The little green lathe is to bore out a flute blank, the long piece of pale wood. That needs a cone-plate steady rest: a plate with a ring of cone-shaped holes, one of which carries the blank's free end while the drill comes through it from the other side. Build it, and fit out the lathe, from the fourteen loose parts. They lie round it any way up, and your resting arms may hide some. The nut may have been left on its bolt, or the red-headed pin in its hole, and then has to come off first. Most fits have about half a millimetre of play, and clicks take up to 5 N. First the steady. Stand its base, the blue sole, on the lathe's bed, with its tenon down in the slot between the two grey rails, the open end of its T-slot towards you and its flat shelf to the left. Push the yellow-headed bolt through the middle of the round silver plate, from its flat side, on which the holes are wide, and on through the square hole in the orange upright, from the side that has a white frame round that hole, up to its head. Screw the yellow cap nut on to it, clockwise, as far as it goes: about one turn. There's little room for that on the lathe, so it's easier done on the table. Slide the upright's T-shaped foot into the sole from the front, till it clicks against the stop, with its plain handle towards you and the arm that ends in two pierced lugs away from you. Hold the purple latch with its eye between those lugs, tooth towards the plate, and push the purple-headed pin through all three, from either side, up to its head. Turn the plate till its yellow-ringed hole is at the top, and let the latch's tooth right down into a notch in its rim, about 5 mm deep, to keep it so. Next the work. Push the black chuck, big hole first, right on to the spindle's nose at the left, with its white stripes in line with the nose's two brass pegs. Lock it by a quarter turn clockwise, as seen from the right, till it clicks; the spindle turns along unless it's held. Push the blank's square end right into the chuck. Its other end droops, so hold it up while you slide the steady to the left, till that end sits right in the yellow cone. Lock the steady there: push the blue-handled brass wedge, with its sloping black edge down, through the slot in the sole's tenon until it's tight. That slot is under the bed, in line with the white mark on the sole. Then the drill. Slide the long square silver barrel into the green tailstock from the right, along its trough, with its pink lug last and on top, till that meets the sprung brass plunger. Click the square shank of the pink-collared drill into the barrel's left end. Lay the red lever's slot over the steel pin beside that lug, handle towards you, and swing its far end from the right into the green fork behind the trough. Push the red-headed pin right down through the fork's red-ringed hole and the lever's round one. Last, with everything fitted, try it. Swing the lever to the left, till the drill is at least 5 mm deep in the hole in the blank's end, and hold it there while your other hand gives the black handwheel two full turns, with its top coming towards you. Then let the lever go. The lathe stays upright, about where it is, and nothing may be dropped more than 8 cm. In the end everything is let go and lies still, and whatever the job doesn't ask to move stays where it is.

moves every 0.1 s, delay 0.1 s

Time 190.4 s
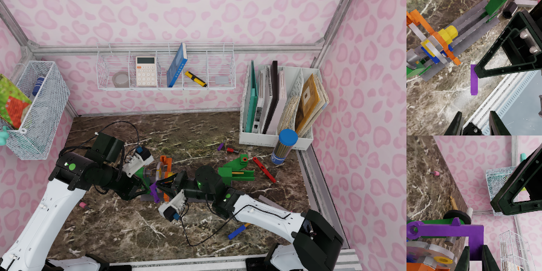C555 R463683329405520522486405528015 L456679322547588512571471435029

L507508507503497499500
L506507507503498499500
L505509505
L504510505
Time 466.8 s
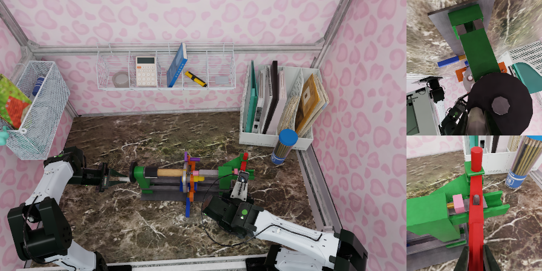C555 R533704333522554581597500474016 L431708343583554516503467594018

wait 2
R497499501500502500500
R494499501500504500500
R492499502500505500500
R492499502501507501500
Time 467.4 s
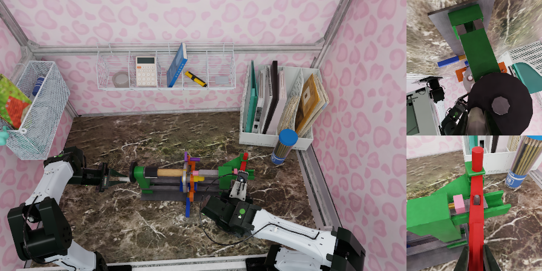C555 R532704334524554581596499472016 L431708343583554516503467594018

R492499502501507502500
R492499503501507501500
R493499502501506501500
R495499502501504501500
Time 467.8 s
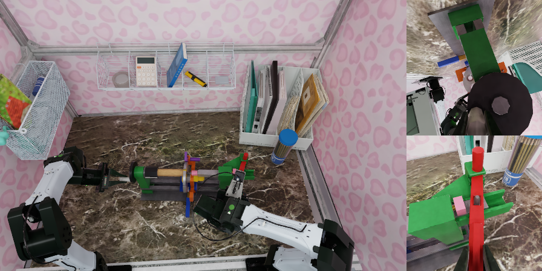C555 R530704334529554579594499466016 L431708343583554516503467594018

R496499501501503501500
R497499501
R498499500
R498499500
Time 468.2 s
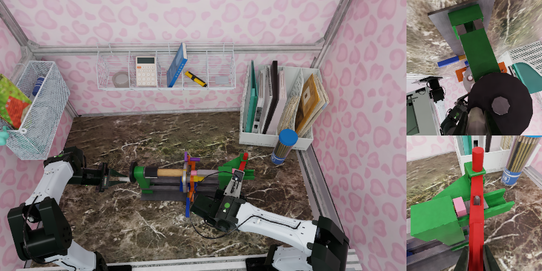C555 R529704334531554579593500463016 L431708343583554516503467594018

R498499500
R498499500
hold
hold
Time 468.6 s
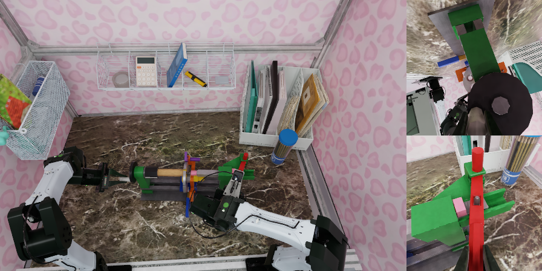C555 R529704335532553578593500462016 L431708343583554516503467594018

hold
hold
L499503501
L498507502500499501500
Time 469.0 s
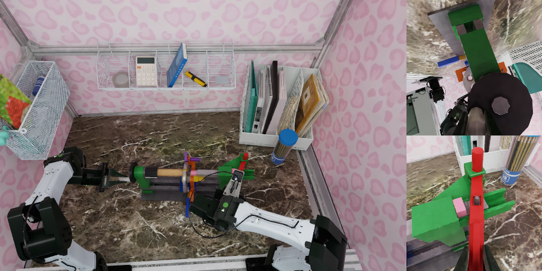C555 R529704335532553579593501462016 L431708343583554516503467594018

L498510503
L499512504
L499514506
L499514507
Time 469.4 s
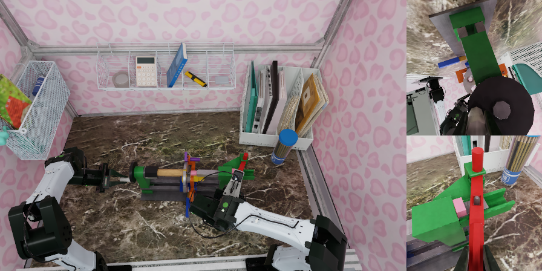C555 R529704335532553579593501462016 L431709343583554516503468595018

L499512509
L499511510
L499509511
L499507511503500501500
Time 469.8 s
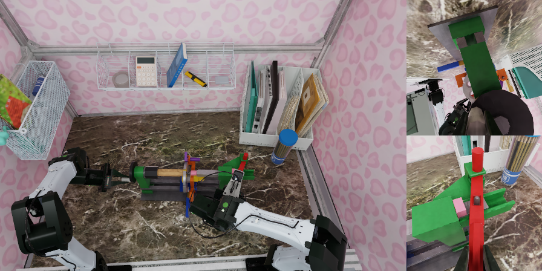C555 R529704335532553579593501462016 L431713346583554515503468595018

L499505511
L500503511
L500501511
L500500510
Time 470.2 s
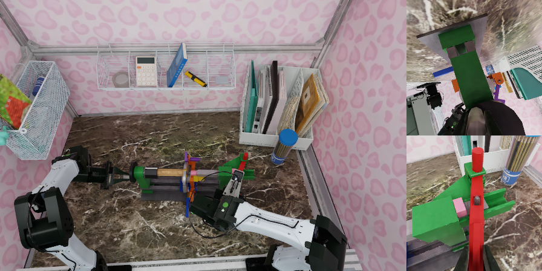C555 R529704335532553579593501462016 L431715350583553517503465594018

L499499509
L499498509
L500497509
L500497508
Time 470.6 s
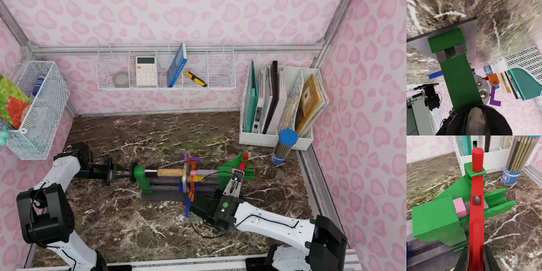C555 R529704335532553579593501462016 L431715353583553518503464593018

L500496507
L499496506
L499496505
L499497504497500501500
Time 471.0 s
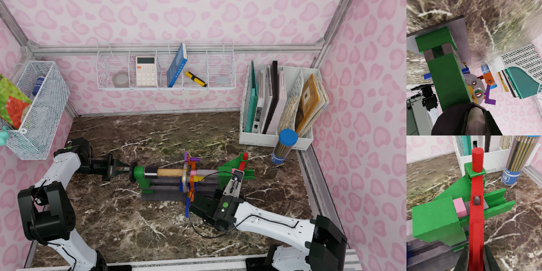C555 R529704335532553579593501462016 L431713357583553518503463593018

L499496503497500501500
L500495503
L500493503
L499492503
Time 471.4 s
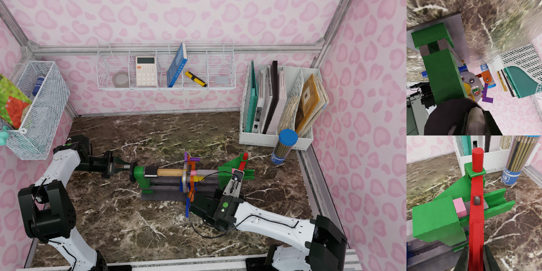C555 R529704335532553579593501462016 L431711358583553517503464593018

L499492502
L498491502
L498491501
L498490500
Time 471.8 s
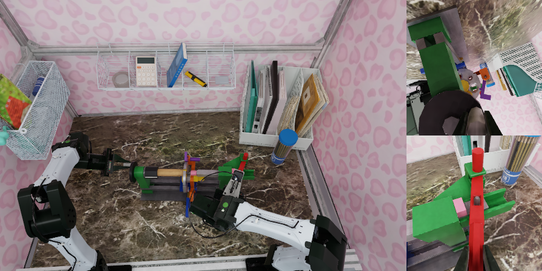C555 R529704335532553579593501462016 L431708359583553517503465594018

L499490499
L499489498
L498487496
L498486495
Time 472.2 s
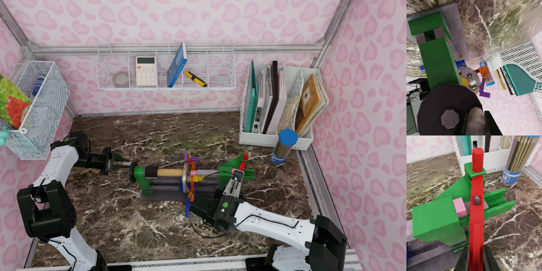C555 R529704335532553579593501462016 L431706359583553516503466594018

L498485493
L498483491
L498482488
L498481485
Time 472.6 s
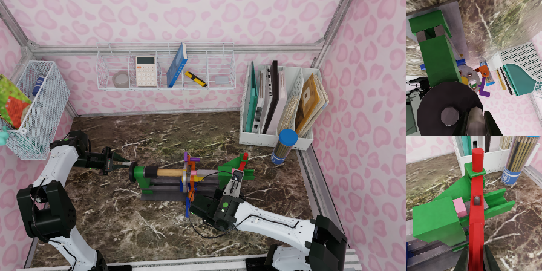C555 R529704335531553579593501462016 L431705358583553516503467594018

L498481483
L498484481
L498488480
L497490479
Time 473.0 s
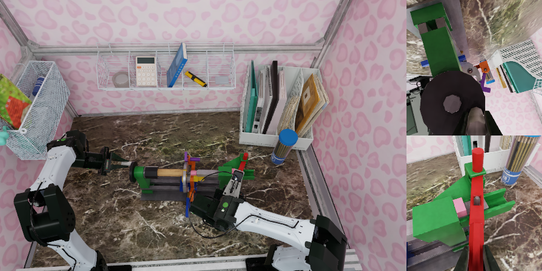C555 R529704335531553579593501462016 L431702357583553517503466594018

L497493477
L497495477
L497498476
L497501476497500501500
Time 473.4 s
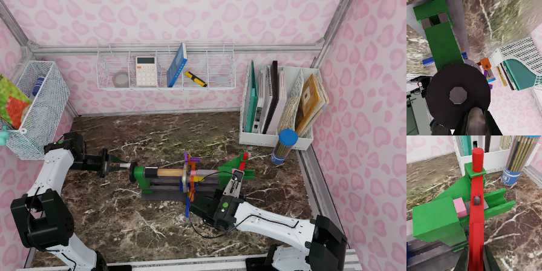C555 R529704335531553579593501462016 L431700354583552518503463593018

L497504475496500502500
L497506476496500502500
L497509477495500502500
L497512478495500502500
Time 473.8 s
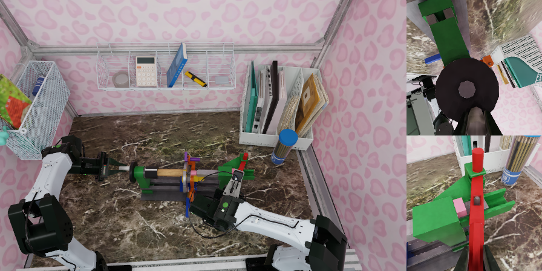C555 R529704335531553579593501462016 L431700351583552519503461592018

L497515479495500503500
L497517480494500503500
L497519482494500503500
L497521485494500504500
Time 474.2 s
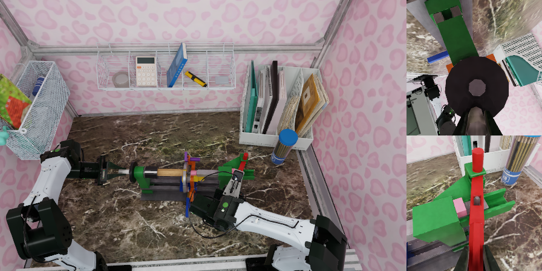C555 R529704335531553579593501462016 L431701347584550520502461592018

L497523487494500504500
L498524489495500504500
L497524492496500504500
L497522497498500505500
